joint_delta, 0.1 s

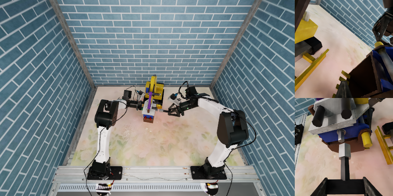R joints 12 103 76 -46 -53 -51, 344 -99 165, 1 82 -57, 95 -20 -26, 55. L joints -11 133 85 -2 74 10, 443 50 87, -2 -98 -20, -78 -11 61, 0. Camera -130 62 874, 64 -1 -77, 0 -100 1

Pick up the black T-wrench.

R501499501493489502489
